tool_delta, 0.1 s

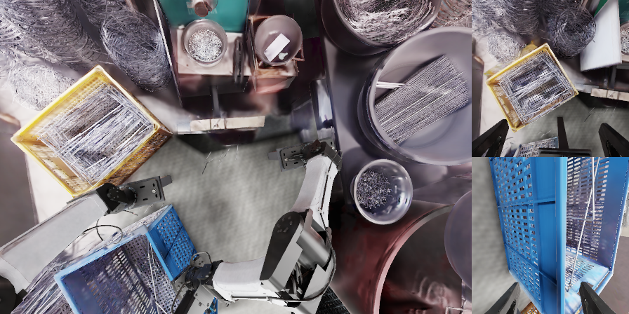R -125 584 -415, -52 74 -43, -68 -66 -31, 63. L -389 247 134, -11 88 45, 98 2 20, 95. Camera 554, 10 99 1, 99 -10 0

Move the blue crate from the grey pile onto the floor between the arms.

R505500505499501498499
